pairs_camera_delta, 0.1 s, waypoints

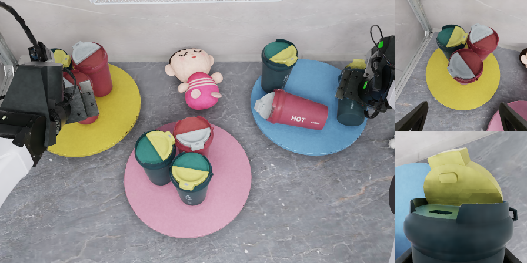R 392 -95 963, -2 -1 100, 95 31 2, 77. L -274 -65 779, -17 -28 95, 97 -23 10, 93. Camera 866, -2 -51 -86

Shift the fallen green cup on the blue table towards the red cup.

R: position x=-6 y=-5 z=-10 rotation rx=+0.8 ry=-0.6 rz=-1.0 grip=-24 | L: position x=+0 y=+0 z=+0 rotation rx=-0.3 ry=+0.0 rz=+0.1 grip=+1
